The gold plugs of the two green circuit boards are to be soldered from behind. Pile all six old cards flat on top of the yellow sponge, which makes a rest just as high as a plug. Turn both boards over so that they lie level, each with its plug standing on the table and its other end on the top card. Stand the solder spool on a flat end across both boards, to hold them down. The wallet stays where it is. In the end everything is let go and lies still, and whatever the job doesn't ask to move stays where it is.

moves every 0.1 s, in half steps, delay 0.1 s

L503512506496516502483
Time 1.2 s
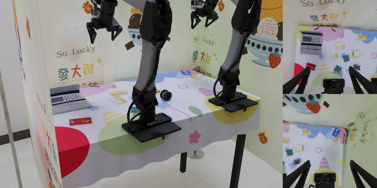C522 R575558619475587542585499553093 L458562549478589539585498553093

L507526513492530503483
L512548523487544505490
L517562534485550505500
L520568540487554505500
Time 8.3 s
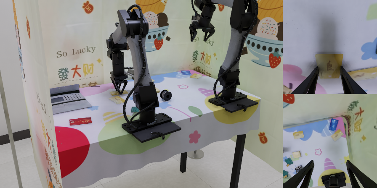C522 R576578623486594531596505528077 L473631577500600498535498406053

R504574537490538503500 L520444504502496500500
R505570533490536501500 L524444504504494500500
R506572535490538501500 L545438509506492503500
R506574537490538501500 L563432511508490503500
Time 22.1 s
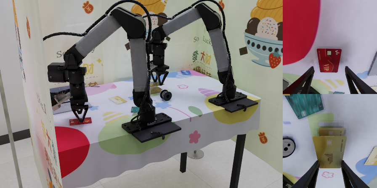C522 R522623582501600499452501588052 L439628499502600500474500596075

R488528499 L502520498500506500500
R492530501 L502520500
R494530501 L504524500
R498530500 L504520500
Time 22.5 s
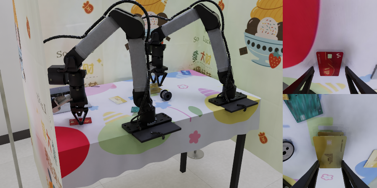C522 R520624582500600500451500587052 L439631498502600500474500597075

R500528498500506496500 L504514500
R504526498500506496500 L504508500
R506526497499504494500 L506508501
R508526499499504494500 L506510501
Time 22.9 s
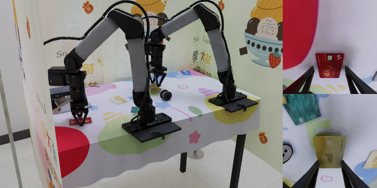C522 R519624582498600500452499588052 L439631498502600500474500597075

R508526499499504494500 L506508501
R508522499499504494500 L506508501
R506514499 L506510501
R504506500 L506508501
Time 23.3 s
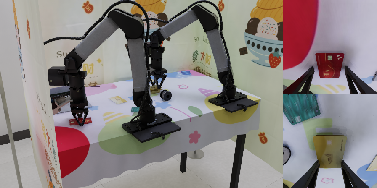C522 R520627582501600499453501588052 L439631498502600500474500597075

L506508501
L506510501
L506508501
L506508501
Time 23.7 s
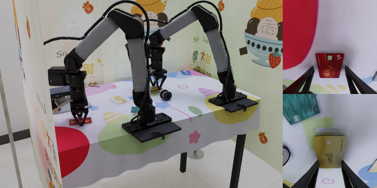C522 R520628582501600499454501589052 L439631498502600500474500597075

R500498502502500500524 L506508501500504498472
R500498502502500500524 L506508501500504498472
R500498502502500500515 L506508501500504498484
L506508503500504498495
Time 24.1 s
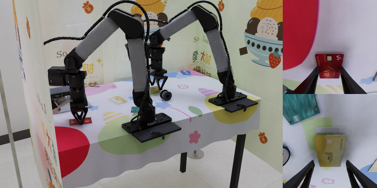C522 R520628582501600499454501589075 L439632498501600500475501597052

L506508501500502498495
L508508503500502498495
R500476500 L508508503500502498505
R500454500 L508508503
R505450509502510504500 L508484503
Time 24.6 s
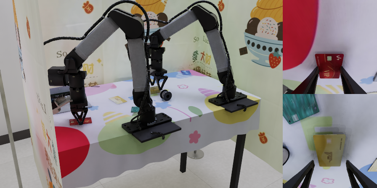C522 R520628582502600500454501589075 L439632498501600500475501597052

R506448519503520508500 L508460501
R517454534505530511500 L513454511500518498500
R527458547507536513500 L520450522500536500500
R536468556507538511500 L532452540502550502500
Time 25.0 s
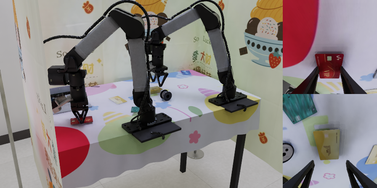C522 R521623584500600501461499592075 L440630498503600500478501598052

R538474558507538513500 L547456555502556502500
R530476559509538515500 L558464562500558500500
R530478561509538515500 L568470561500558498500
R526478561510536515500 L568476559500556498500
